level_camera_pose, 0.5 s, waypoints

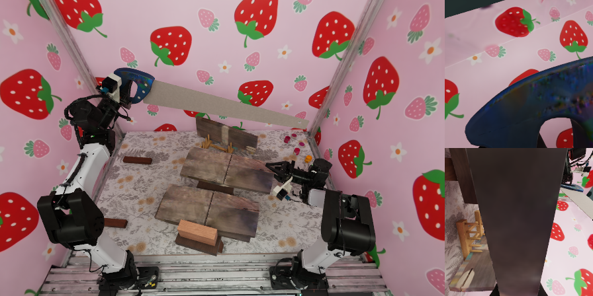R 186 657 471, -93 -1 36, -1 -100 -7, 19. L -324 352 621, 40 -42 81, 85 50 -17, 27. Camera 871, 0 75 66, 100 0 0
R546664368407499536499400493019 L419588405540458581585550483027

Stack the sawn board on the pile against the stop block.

R536661349406497534500400490000 L419588405541458581585550483000
